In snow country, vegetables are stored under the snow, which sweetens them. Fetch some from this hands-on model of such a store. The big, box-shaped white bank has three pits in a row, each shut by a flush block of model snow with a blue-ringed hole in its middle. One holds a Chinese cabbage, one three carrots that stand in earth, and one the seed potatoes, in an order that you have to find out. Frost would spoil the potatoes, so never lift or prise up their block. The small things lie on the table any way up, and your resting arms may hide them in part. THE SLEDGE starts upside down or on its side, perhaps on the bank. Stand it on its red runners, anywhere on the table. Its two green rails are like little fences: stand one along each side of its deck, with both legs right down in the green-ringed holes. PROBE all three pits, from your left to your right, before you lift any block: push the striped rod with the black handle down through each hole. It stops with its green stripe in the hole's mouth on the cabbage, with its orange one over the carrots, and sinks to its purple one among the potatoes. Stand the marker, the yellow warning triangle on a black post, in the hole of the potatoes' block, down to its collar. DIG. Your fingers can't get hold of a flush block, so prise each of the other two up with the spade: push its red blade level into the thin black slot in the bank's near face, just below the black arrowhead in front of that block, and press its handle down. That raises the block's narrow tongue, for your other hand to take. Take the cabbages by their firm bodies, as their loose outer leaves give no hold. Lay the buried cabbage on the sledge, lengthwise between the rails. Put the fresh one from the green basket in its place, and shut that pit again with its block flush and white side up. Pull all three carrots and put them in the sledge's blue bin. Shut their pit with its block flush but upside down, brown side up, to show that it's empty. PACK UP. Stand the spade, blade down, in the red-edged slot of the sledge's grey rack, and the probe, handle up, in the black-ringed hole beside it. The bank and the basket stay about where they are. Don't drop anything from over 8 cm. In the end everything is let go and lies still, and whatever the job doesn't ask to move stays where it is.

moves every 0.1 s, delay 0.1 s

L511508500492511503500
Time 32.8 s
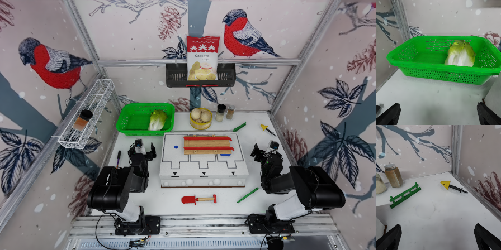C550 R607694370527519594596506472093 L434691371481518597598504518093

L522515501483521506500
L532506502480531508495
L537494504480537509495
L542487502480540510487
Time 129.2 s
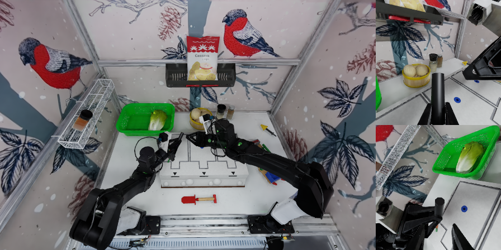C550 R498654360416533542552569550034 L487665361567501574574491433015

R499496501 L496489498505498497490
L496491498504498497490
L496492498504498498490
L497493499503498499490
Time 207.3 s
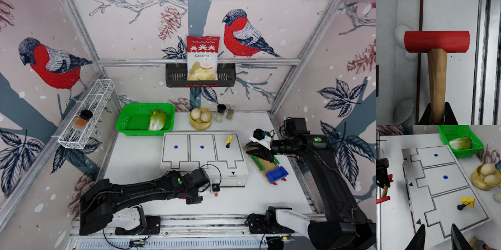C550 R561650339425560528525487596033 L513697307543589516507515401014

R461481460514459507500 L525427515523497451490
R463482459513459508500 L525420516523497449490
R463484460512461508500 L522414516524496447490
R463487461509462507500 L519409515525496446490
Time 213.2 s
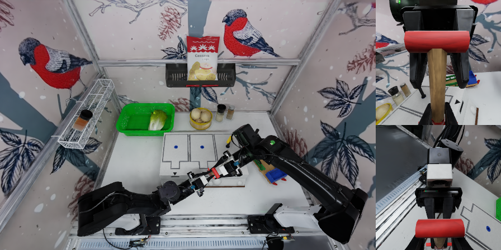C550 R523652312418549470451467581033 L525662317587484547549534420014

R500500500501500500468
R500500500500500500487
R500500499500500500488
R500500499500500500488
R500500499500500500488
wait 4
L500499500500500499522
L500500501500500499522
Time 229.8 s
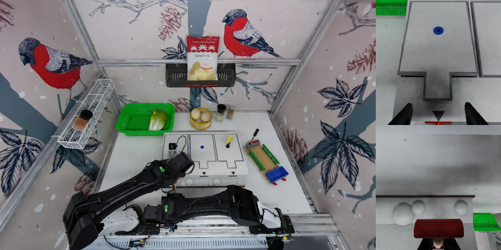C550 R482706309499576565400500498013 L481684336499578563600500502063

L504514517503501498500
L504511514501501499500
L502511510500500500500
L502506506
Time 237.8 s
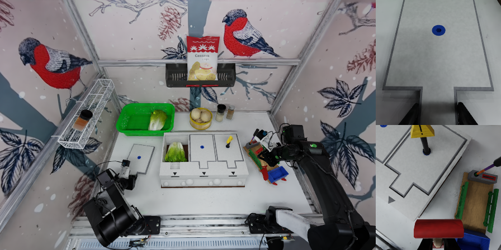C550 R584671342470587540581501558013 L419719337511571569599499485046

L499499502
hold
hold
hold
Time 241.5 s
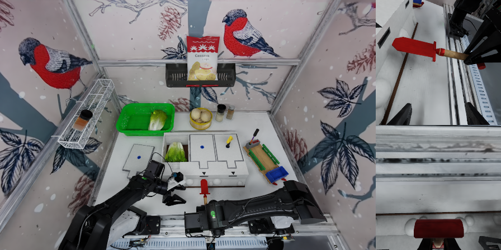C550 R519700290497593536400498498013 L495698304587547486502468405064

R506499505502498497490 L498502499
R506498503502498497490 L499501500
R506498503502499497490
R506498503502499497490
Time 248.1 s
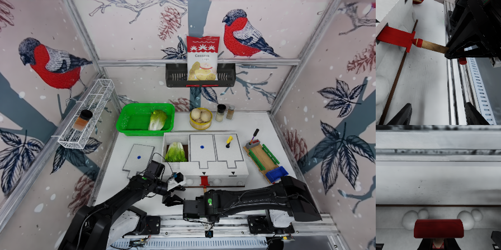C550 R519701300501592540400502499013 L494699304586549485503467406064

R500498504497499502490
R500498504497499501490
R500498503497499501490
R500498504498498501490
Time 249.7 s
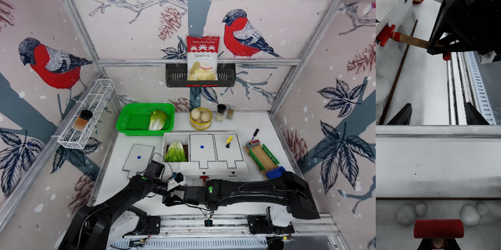C550 R519701309500592540400501499013 L494699304586549485503467406064

hold
R501499499
R501499499
R500499498
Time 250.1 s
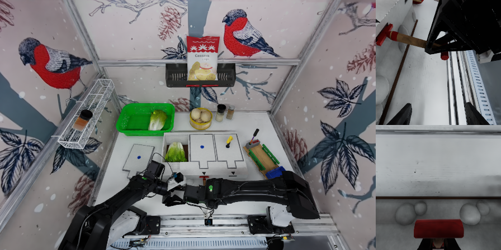C550 R519701309500592539400501499013 L494699304586549485503467406064

R500499498
R500499498
hold
hold
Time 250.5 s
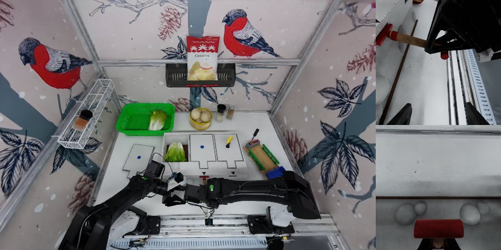C550 R519701309500592539400500498013 L494699304586549485503467406064

hold
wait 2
R497501503509502502490 L499498504493491509500
R493503507518503503490 L497497509485483518500
R494507508523503503490 L499485520482472526500
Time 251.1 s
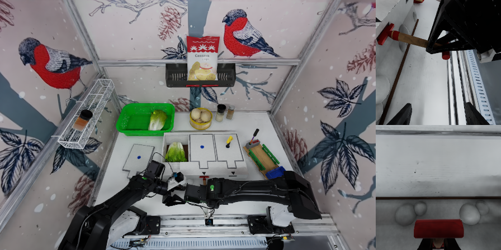C550 R519701309499591542400499498013 L495698304584552487508464407064

R495508508526502503490 L500477529481463532500
R497512508524501501490 L503473533482458533500
R499514506521501499490 L502475535483454533500
R498509507515501499490 L501482535484451533500
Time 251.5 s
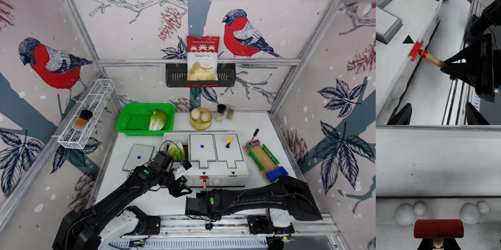C550 R519704309498583556400500497013 L500686312573568500537461416064

R498505506510502500490 L500487534486450533500
R497503505507502500490 L499487532489450533500
R498502505506502500490 L498486530491450532500
R498502505506501499490 L498486528494450531500
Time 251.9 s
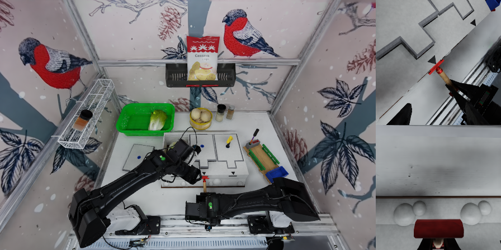C550 R519706309498579561400500497013 L508676322549586514574467442064

R498502505505501500490 L497487526496450531500
R499501504504501500490 L502494528498452528500
R499501503 L506499530501455525500
L503516529502466519500
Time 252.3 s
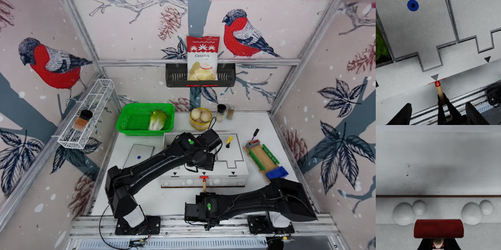C550 R519706310499577564400500498013 L519670333518596524598486483064

L500528527503476513500
L488532518502486511500
L486529513502492509500
L486521509503494507500
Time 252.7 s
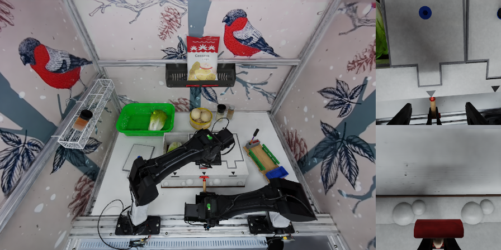C550 R519706310499576565400500499013 L522676337507597524600494497064

L487515509503495506500
L489508509504495505500
L489505508504496505500
L488506507504496506500
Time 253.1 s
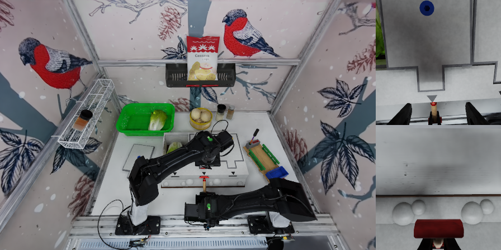C550 R519706310499576565400500499013 L521680337505597524600495498064

L488506507503496506500
L489505506503496505500
L492503505502497504500
L495503502501498503500
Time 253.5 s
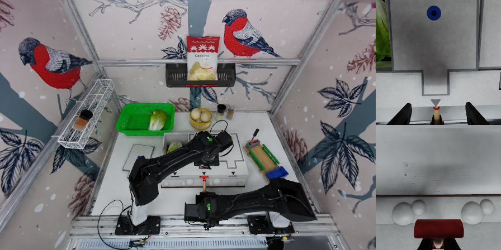C550 R519706310499576565400500499013 L519680339502596527600498500064

L498501500
L499501499
L499501498
L500501498
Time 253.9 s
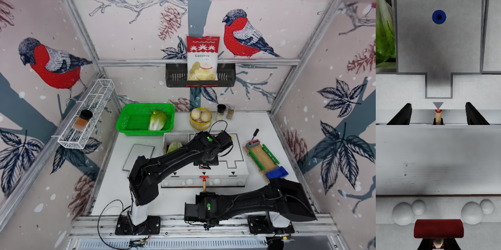C550 R519706310499576565400500499013 L518681339500596528600500502065

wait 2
L504509503501501499500
L507518507502501497500
L505524507501501498500
L505523509
L504517509501500498500
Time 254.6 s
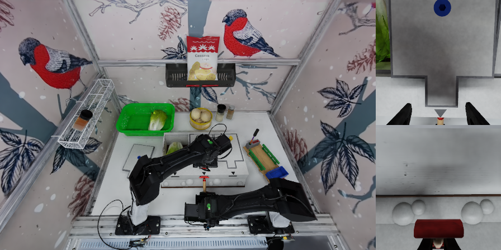C550 R519706310499576565400500499013 L518687339498596527600501502065

L503513506
L503508504
L503504503
L503501503
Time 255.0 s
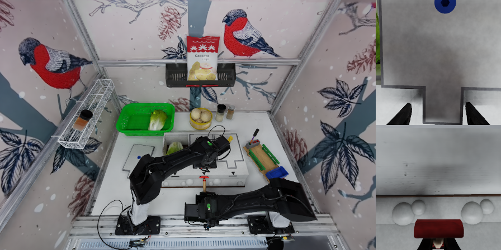C550 R519706310499576565400500499013 L517691340498596527600501503065

L503500503
L502500502
L502500502
hold
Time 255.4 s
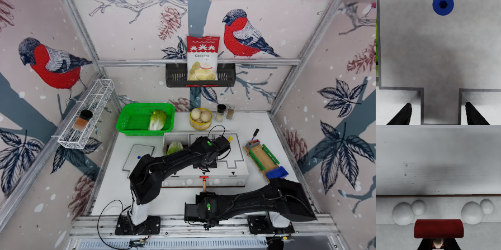C550 R519706310499576565400500499013 L518691341499596528600500503065

hold
hold
hold
hold
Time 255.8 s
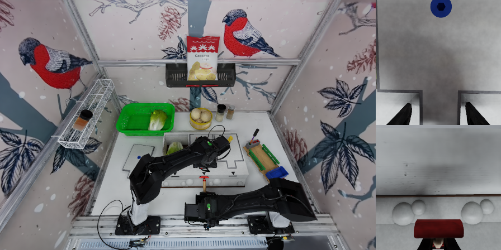C550 R519706310499576565400500499013 L518691341499596528600500502065

L500500499500500500460
L500500499499500500460
L500500499499500500460
L500500499500500501460
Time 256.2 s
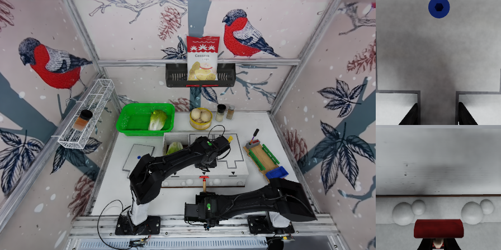C550 R519706310499576565400500499013 L518691341499596528600500502045

L500500499500500501460
L500500499500500501460
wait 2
R502501490496500499490
R505502481492501498490
R506501472488502498490
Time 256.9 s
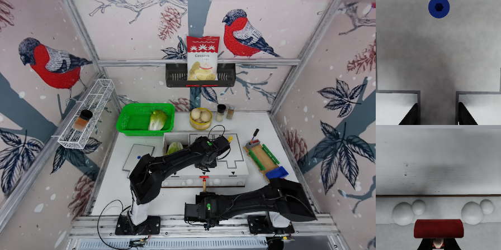C550 R519706310499576565400500498013 L518691341499596528600500502045

R506499466486502498490
R506495461484503498490
R507493457483503498490
R506490454483503499490
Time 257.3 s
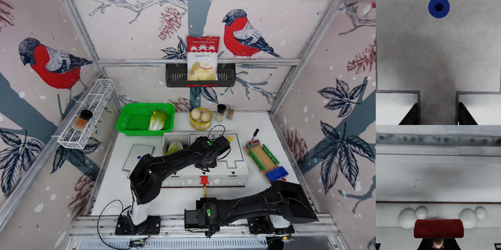C550 R519706302500582557400501498013 L518691342499596528600500502045

R505488453484503499490
R503487459486503500490
R502487465488503500490
R508480482492507503490
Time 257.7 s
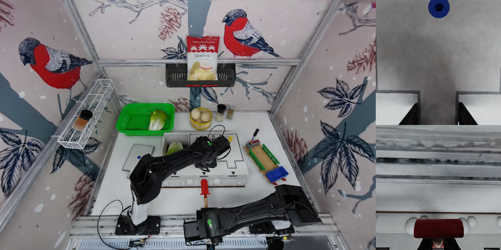C550 R520705289500589545400502497013 L518691342499596528600500502045

R512473495494511506490
R520458507493517512490
R527448514490521516490
R533444525487524520490
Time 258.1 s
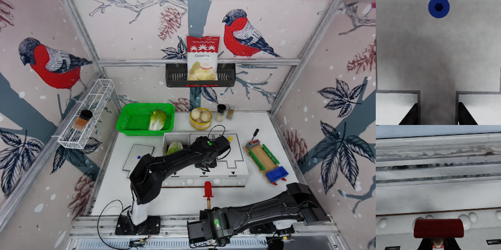C550 R522697286496592538400493506013 L518691342499596528600500502045

R537447532484525521490
R536454538483524524490
R532458540482522526490
R528462542484520529490
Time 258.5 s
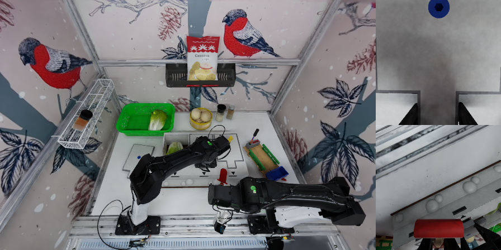C550 R533679301480593529412469537013 L518691342499596528600500502045

R523462544486518531490
R518463547489517534490
R512461550492517537490
R509458556497518540490
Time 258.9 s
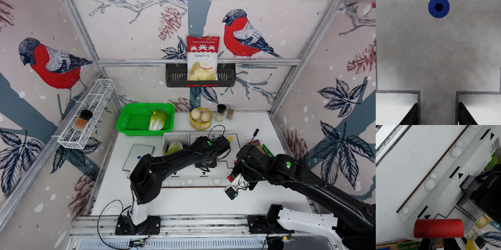C550 R548669319463589527441455567013 L518691342499596528600500502045

R508454562500518542490
R509452569503519543490
R510452574505520542490
R511454579506521542490
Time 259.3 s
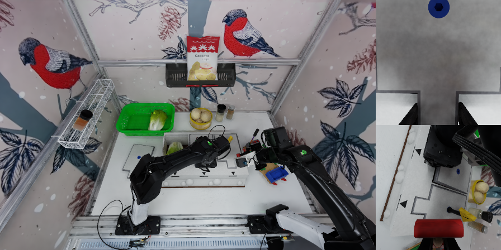C550 R559661342444572541488444582013 L518691342499596528600500502045

R514453581507522541490
R519455581506523541490
R524459580505523540490
R532465576503525538490
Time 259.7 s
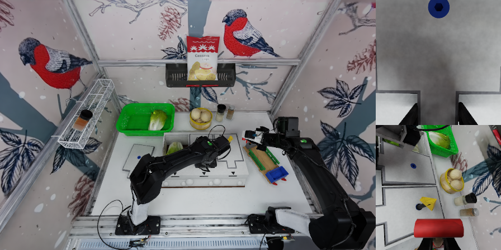C550 R567655363437553557526446580013 L518691342499596528600500502045

R539469573501527537490
R546475564499529535490
R552481557497531533490
R556490540494531530490
